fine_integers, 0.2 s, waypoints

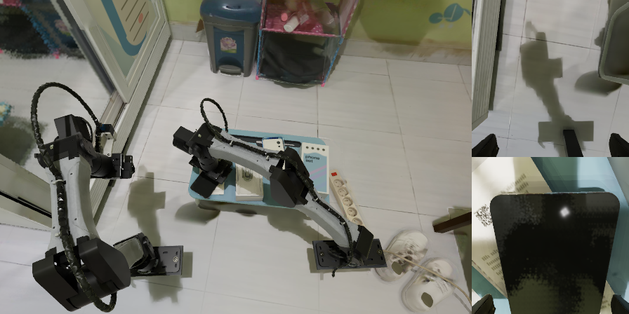R 281 114 241, 10 -1 -100, -58 -82 -5, 93. L 229 379 383, 32 0 -95, -1 -100 0, 90. Camera -115 42 1061, 48 -1 -87, -3 -100 0
28070,11394,24118,-29744,9480,-1538,9260,22933,37883,38287,30982,-75,5106,8986

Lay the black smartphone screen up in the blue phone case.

27897,11454,23663,-29849,9386,-1542,9320,22863,37867,38239,30957,19,5198,8914
